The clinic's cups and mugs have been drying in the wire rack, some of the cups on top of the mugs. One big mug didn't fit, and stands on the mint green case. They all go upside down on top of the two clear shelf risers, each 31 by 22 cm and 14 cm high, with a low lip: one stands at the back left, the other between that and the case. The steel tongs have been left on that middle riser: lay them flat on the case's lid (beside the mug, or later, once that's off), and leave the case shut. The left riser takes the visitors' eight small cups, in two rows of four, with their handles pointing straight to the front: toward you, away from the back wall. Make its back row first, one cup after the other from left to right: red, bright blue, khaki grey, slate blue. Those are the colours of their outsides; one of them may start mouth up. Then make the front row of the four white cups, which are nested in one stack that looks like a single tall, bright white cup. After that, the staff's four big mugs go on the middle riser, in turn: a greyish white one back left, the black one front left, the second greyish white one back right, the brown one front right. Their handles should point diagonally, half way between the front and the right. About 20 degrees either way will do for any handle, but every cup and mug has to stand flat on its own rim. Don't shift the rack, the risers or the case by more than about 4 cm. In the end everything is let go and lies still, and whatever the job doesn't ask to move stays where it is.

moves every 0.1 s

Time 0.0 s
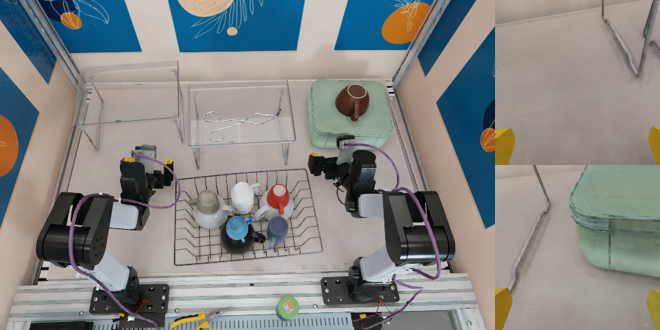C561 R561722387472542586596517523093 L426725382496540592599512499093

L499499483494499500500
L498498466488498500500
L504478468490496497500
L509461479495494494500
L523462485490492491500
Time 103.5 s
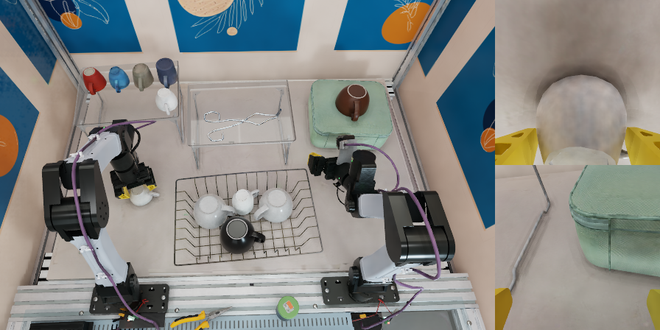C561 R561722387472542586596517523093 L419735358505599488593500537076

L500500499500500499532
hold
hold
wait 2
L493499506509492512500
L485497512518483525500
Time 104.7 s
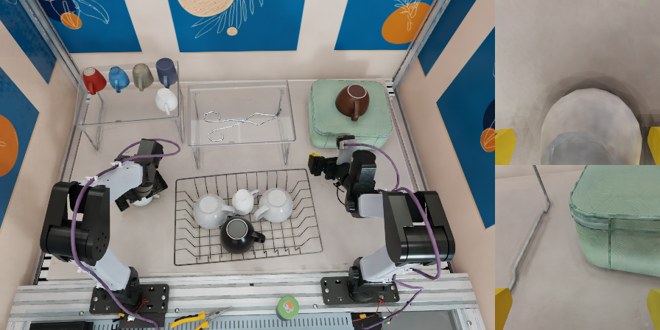C561 R561722387472542586596517523093 L417738357462590520575518564092

L494477523552474517500
L498483516539482511500
L500489509527489506500
L498487508519493503500
L497485510515495502500
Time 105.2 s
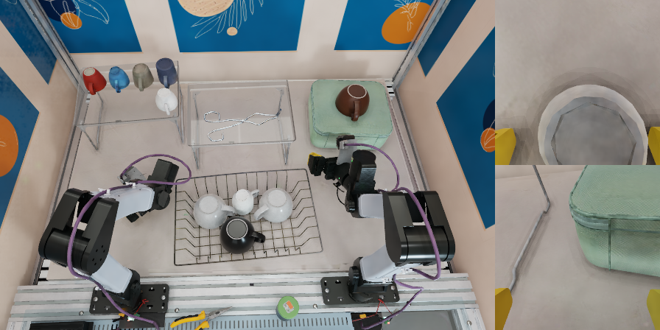C561 R561722387472542586596517523093 L418740357448577537565507576092

L497484511512496502500
L498484511510496502500
L498484510509497502500
L498485509509497502500
L498486509508498501500
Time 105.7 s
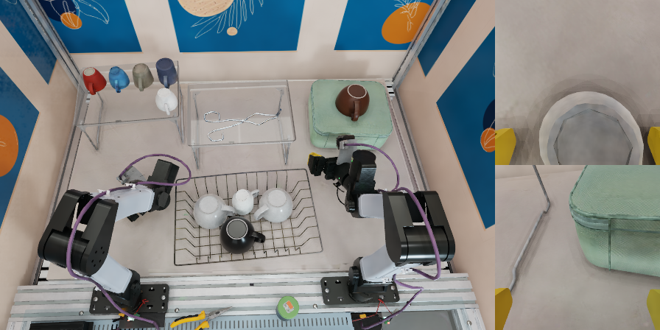C561 R561722387472542586596517523093 L417738358446574540563503578092

L499489507506498501500
L500494504503499500500
L500498502
L501499502
L501499502
L501499502
L501499502
L501499502
L501499502
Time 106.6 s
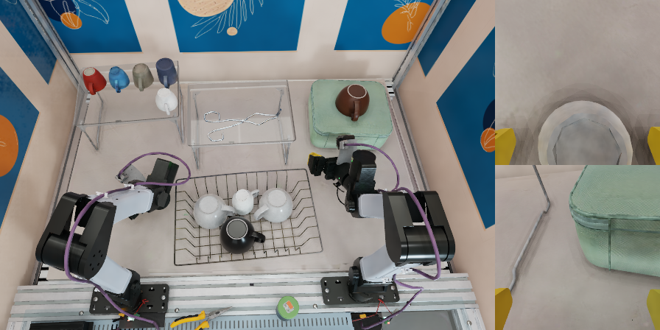C561 R561722387472542586596517523093 L417736359445572542562501579092

L501499502
hold
hold
hold
hold
L500501499500501500460
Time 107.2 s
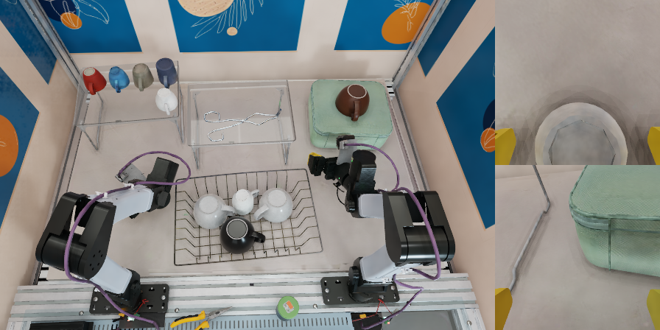C561 R561722387472542586596517523093 L417736359445572543562500579084

L500501499500501500460
L500501499500500500460
L501501499500500500460
L500501499500500500460
L500501499500500500460
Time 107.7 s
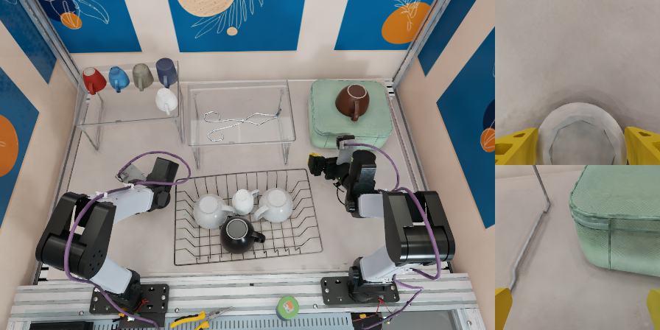C561 R561722387472542586596517523093 L417736360445572543562500579059

L500499498499501501490
L499496497
L501480499496504500490
L504464501492508499490
L511446515488517496490
L518436526485525494490
L520440536482532493490
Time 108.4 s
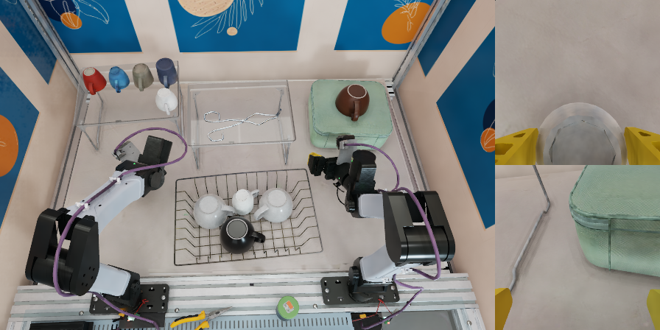C561 R561722387472542586596517523093 L421716369457576548573498568059

L522449541480537492490
L523454547483543493490
L524460551485547493490
L524461555491553494490
L523458560498557494490
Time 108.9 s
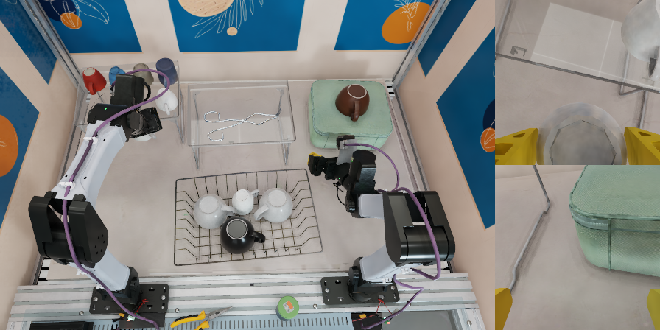C561 R561722387472542586596517523093 L426692390485582555594495533059

L518460564507562497490
L514463566513565499490
L506476561518560502490
L501486557522554503490
L499514541517539502490
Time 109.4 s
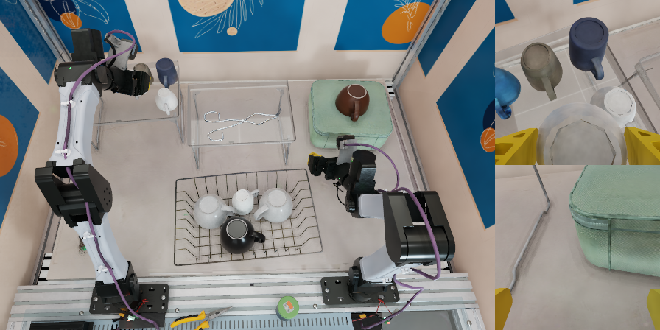C561 R561722387472542586596517523093 L422676418525571566594499466059

L497532533512527501490
L505527519511516499490
L510516511511510499490
L511515506509507498490
L509503505509506498490
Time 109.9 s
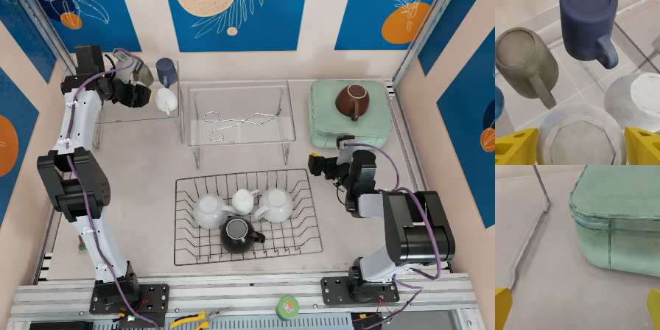C561 R561722387472542586596517523093 L421692422532571563589501454059

L508491505511505497490
L508488505511505497490
L503506500502501498490
L496523498494497500490
L497520498494497500490
